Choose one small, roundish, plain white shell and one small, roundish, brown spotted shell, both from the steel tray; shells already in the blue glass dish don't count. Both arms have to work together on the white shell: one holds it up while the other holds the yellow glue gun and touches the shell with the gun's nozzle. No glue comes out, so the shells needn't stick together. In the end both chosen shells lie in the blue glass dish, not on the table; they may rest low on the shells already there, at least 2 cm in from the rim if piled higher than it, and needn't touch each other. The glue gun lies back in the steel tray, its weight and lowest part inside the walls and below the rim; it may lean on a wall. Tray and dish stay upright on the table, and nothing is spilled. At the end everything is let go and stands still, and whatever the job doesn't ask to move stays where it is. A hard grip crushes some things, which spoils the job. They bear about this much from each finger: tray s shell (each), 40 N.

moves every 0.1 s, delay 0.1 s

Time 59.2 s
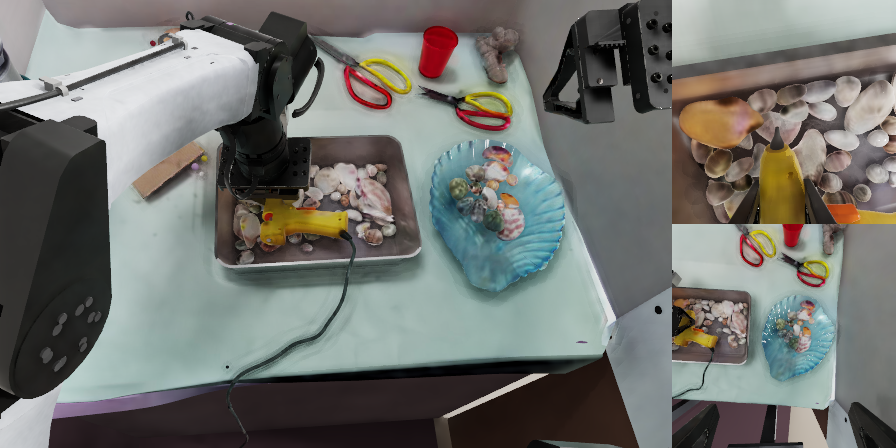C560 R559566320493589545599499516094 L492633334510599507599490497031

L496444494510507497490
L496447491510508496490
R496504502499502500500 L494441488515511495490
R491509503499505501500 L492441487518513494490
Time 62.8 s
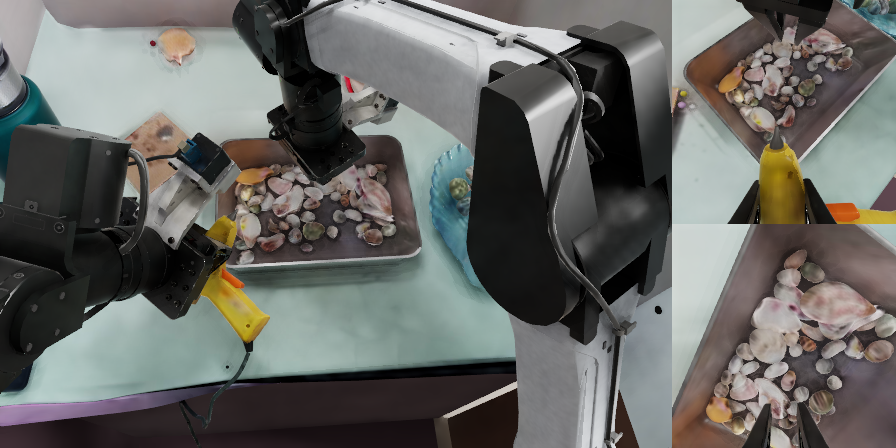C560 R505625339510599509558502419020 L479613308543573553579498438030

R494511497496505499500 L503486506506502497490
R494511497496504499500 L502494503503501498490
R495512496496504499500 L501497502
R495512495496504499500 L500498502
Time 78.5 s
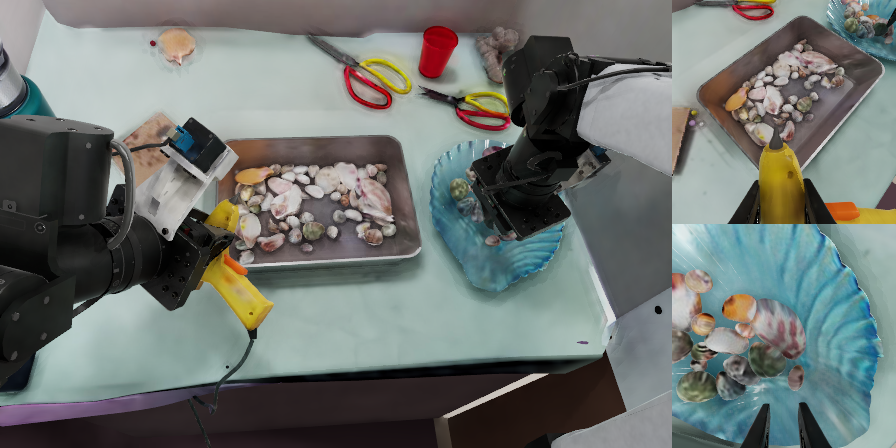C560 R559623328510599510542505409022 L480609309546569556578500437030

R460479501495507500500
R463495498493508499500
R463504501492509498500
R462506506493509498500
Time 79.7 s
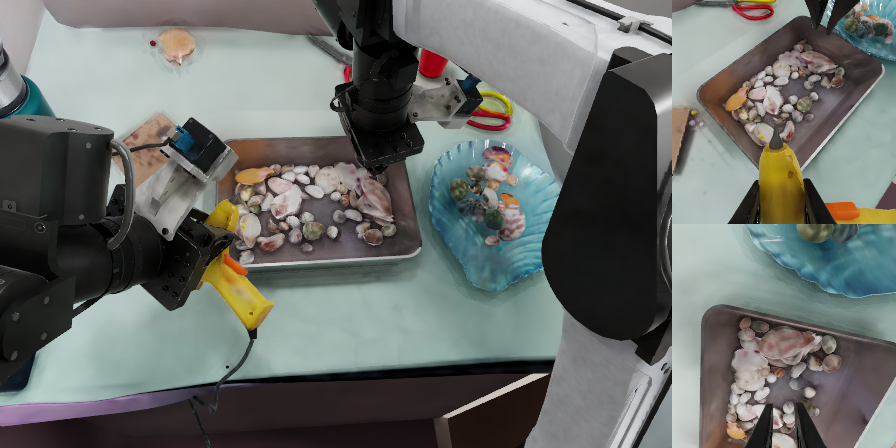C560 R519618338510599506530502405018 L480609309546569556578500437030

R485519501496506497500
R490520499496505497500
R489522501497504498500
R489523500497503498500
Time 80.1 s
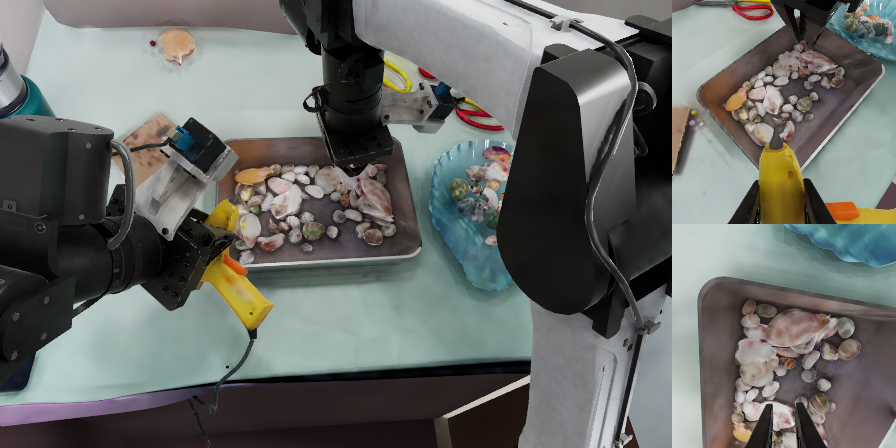C560 R515622339511599504526501403018 L480609309546569556578500437030

R489520501498502498500
R490518502
R491517503
R492517503
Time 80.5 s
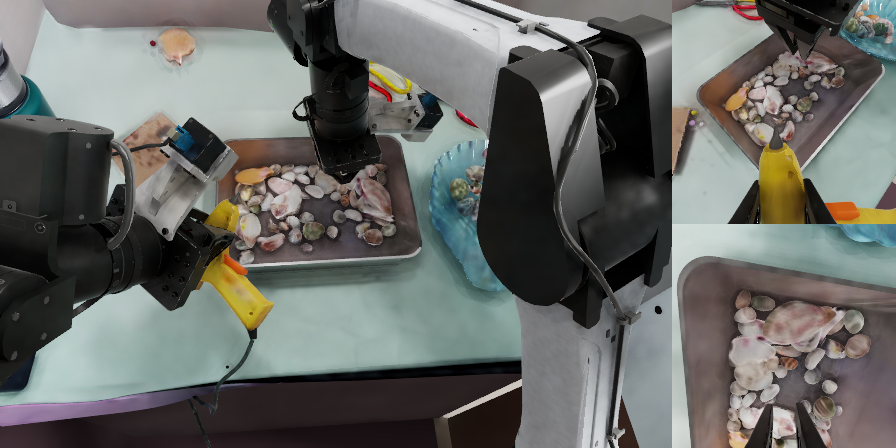C560 R513625339511599503525500403018 L480609309546569556578500437030

R492517503
R492517502
R493514502
R494512501
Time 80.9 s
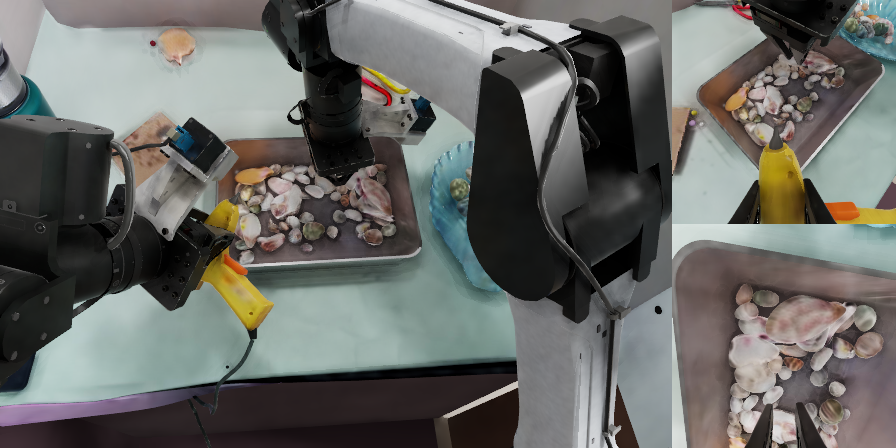C560 R511627340511599503525500403018 L480609309546569556578500437030

R496510501
R496510500
R497510500
R497510500
R497510500
R497510500
R497510500
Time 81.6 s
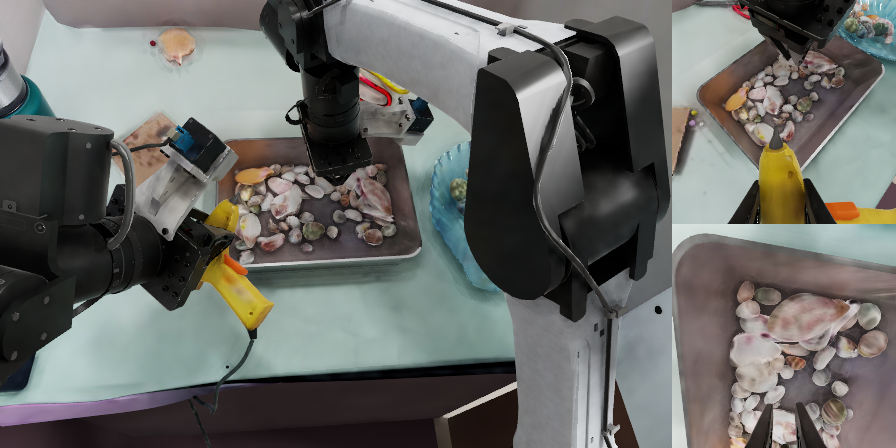C560 R511628340511599503525500403018 L480609309546569556578500437030

R497509500
R499506499
hold
hold
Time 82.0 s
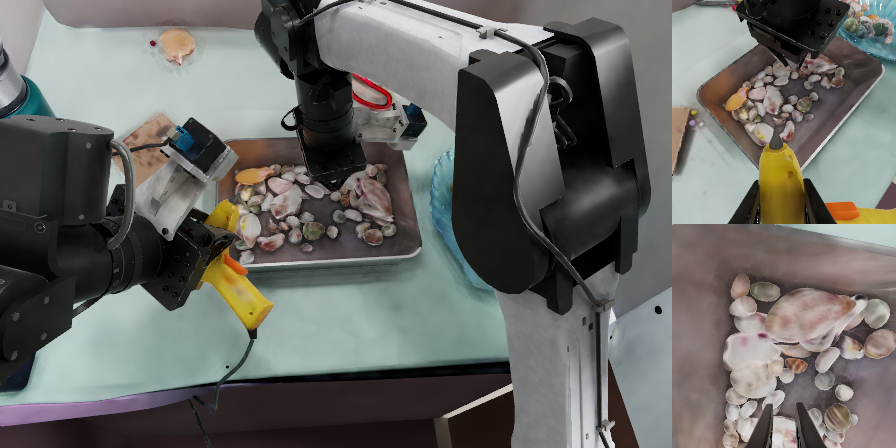C560 R510630340512599501525498403018 L480609309546569556578500437030

hold
R501501500
R501502500500501500500
R503505500
R504508499
R504509498
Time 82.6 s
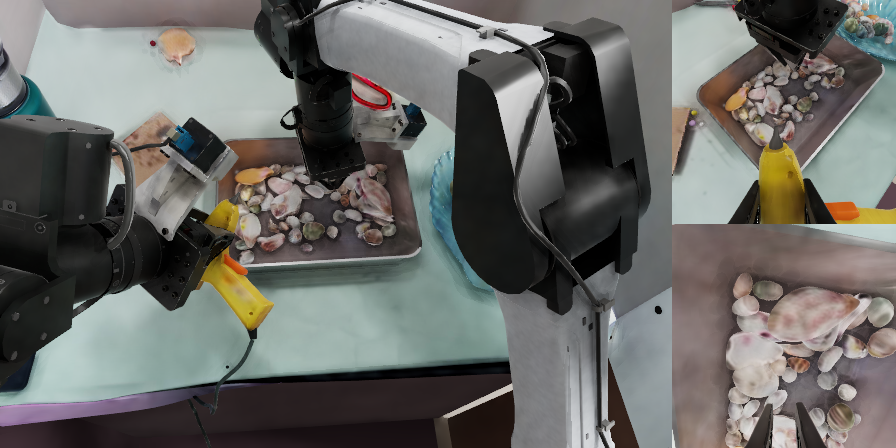C560 R510630341511599503524500403018 L480609309546569556578500437030

R505511496
R506511496
R506510496
R506510496
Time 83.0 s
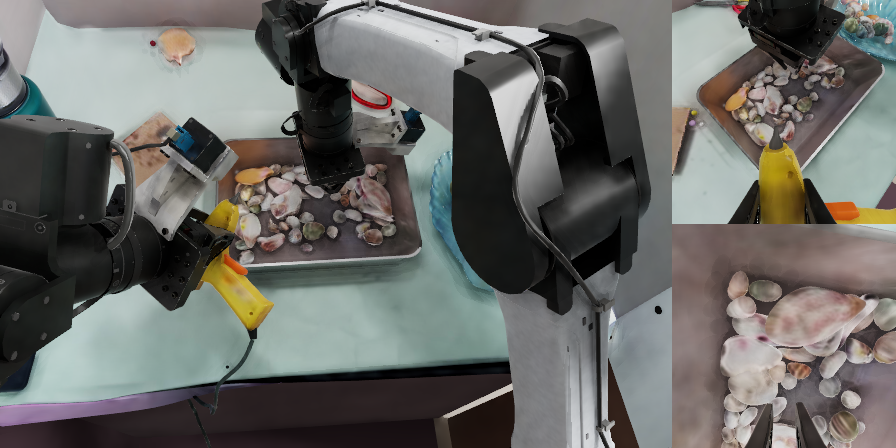C560 R510633340512599502524499403018 L480609309546569556578500437030

R505509497
R505508496
R505507496
R505508496
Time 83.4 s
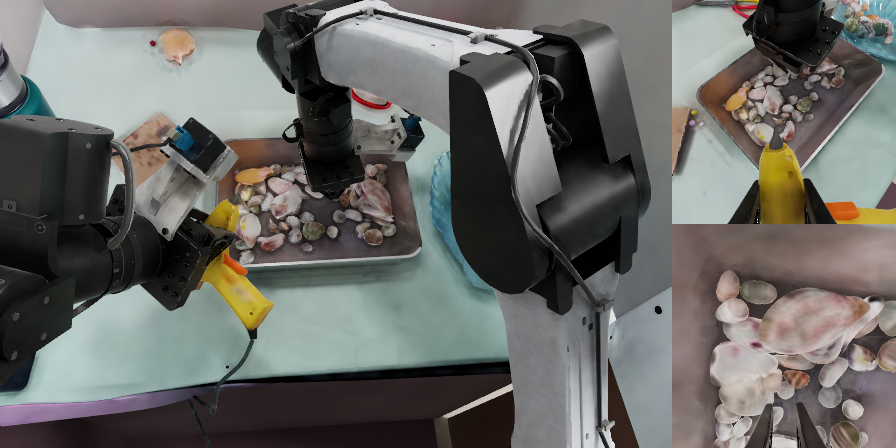C560 R510635339512599502524499403018 L480609309546569556578500437030

R505507495
R505506494
R505505494
R504505494
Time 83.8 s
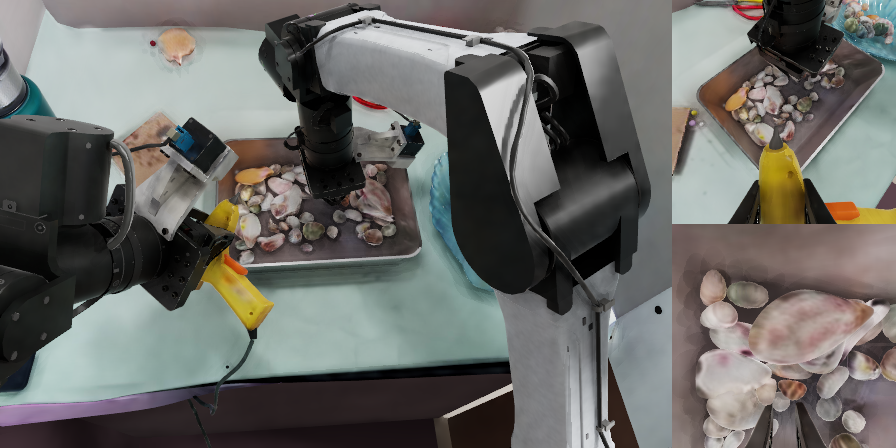C560 R511638338512599501524498403018 L480609309546569556578500437030

R503503496
R503504496
R500500500
hold
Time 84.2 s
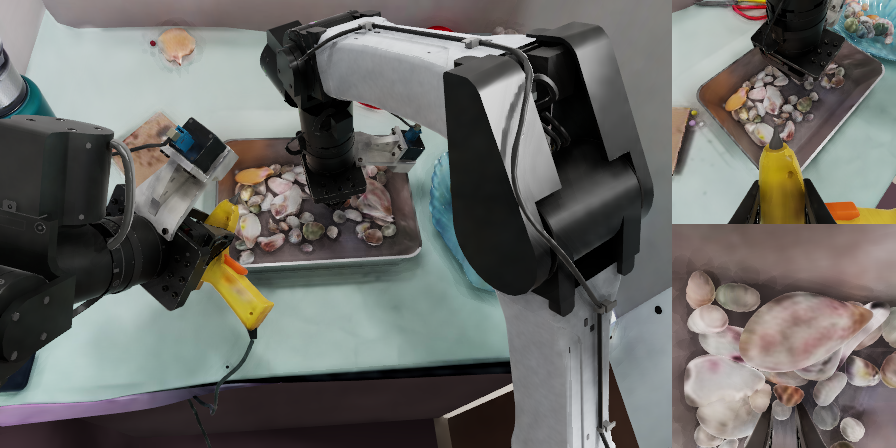C560 R511638338512599501524498403018 L480609309546569556578500437030

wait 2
R503499501500500498500
R506499501501500496500
R507499501501500495500
R506500500500500496500
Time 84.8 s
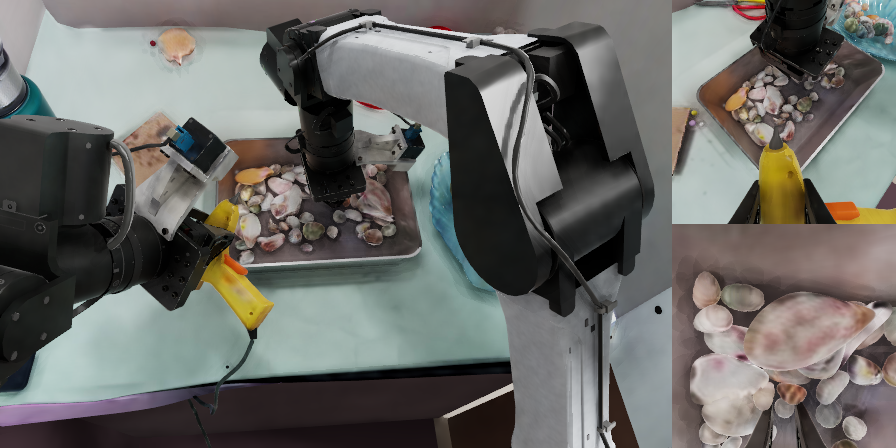C560 R512638339513599503524499403018 L480609309546569556578500437030

R504500499
R504500498
R504501497
R504501497
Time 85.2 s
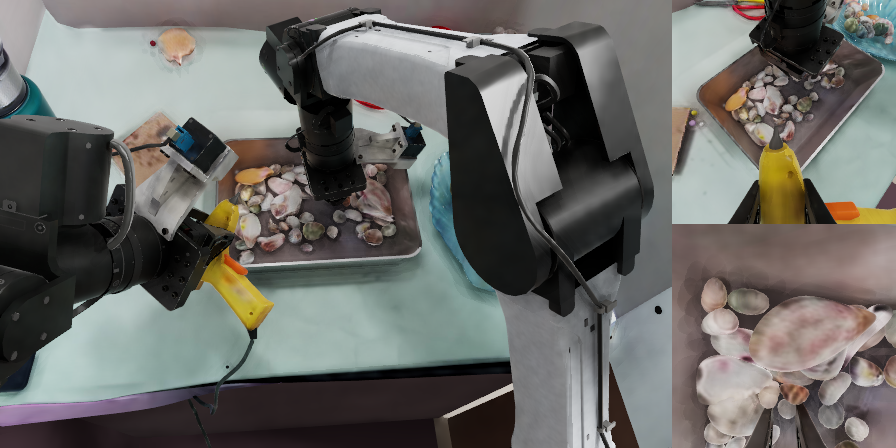C560 R512638339514599503523500403018 L480609309546569556578500437030

R504501497
R504501497
R504501497
R504501497
R504501497
R503501498
R502501499
hold
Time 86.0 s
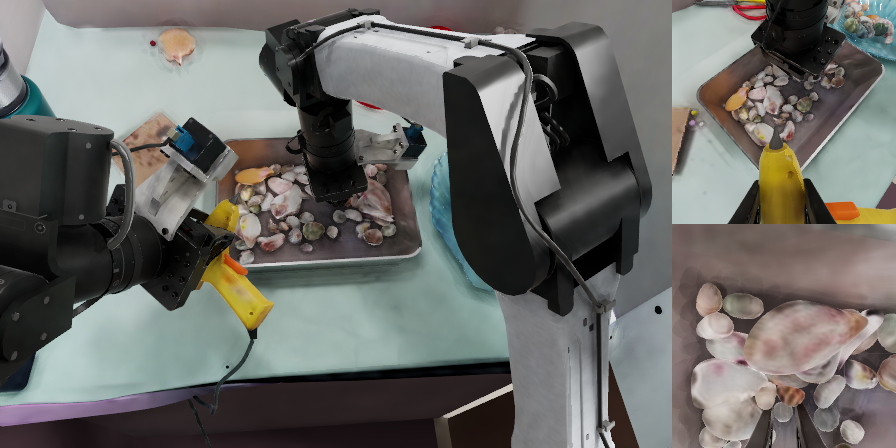C560 R513638338515599502524499403018 L480609309546569556578500437030

hold
R501502499
R501503499
R501502499500500500495
R501502499500500501495
R501502499500500501494
R500502499500500501495
R501502499
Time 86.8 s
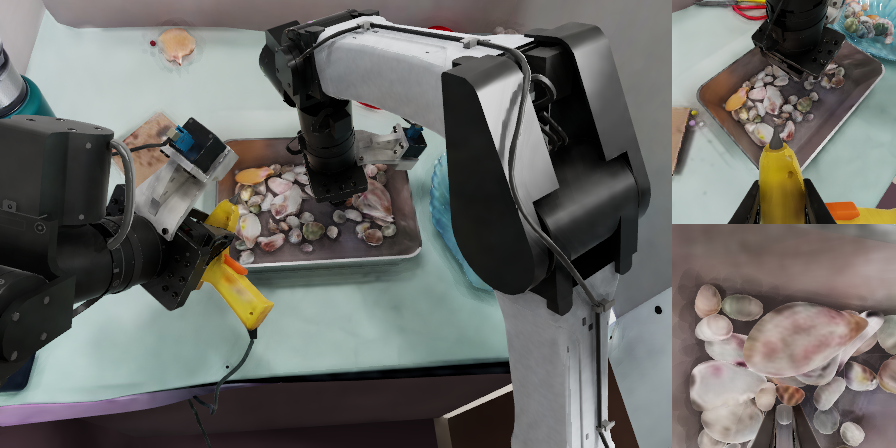C560 R513638338516599502524499403012 L480609309546569556578500437030

R501502499
R501502499500500500507
R501502499
R501502499
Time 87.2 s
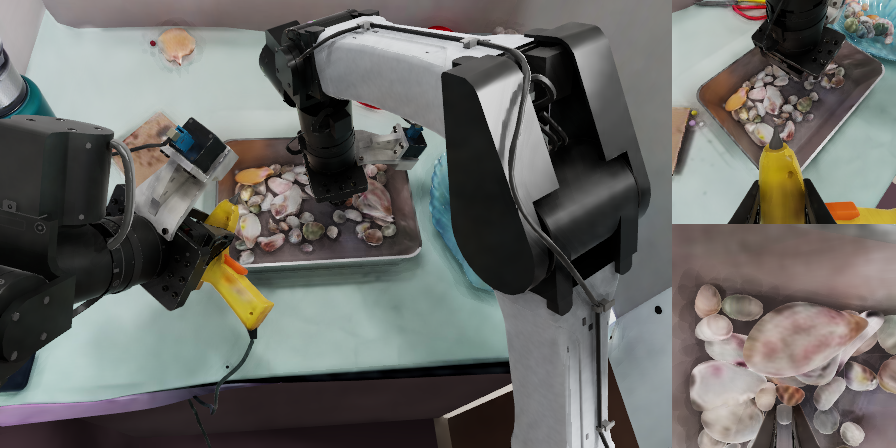C560 R513638338516599502524499403012 L480609309546569556578500437030

R501502499
R501502499
R501502499
R501502499
R501502499
R501502499
R501497499
R501493499
R501483499500498502500
R500473499501495503500
R500467499502489506500
R499461501504482511500
R497459502505478514500
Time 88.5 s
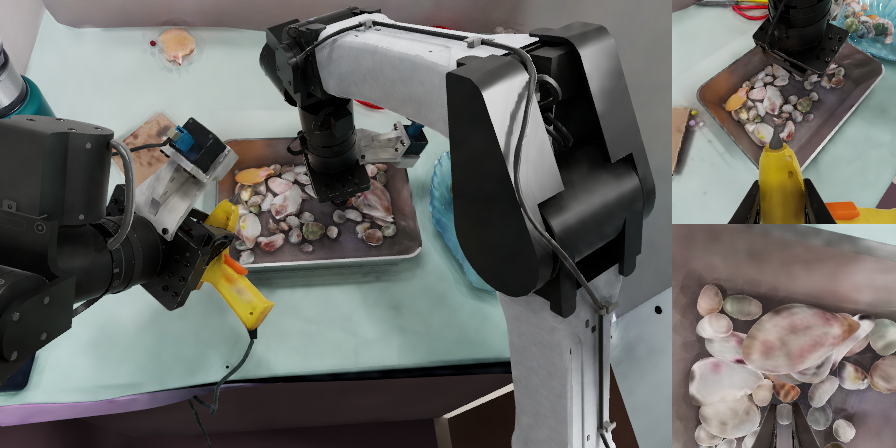C560 R513635337514599503531498405012 L480609309546569556578500437030

R496461503506475517500
R493465505506474517500
R491467504506473518500
R487467503507472518500
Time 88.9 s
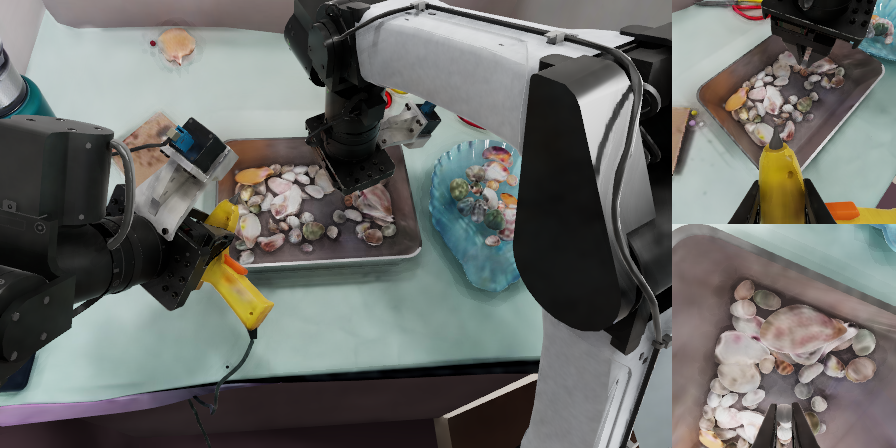C560 R514627337501600507550505414012 L480609309546569556578500437030

R485466502508472519500
R483465501508472519500
R482465500508472519500
R480467499508472519500
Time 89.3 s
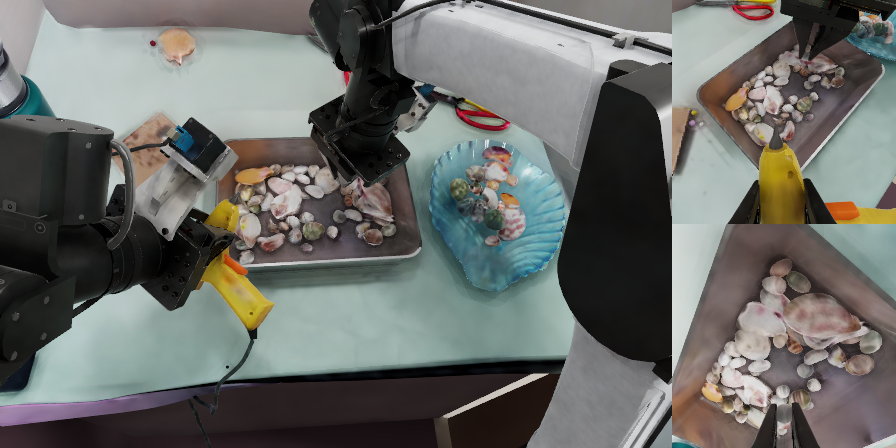C560 R512621336486599508568516428012 L480609309546569556578500437030

R480468497509472519500
R479468495509472520500
R478466494509472520500
R476465494510472520500
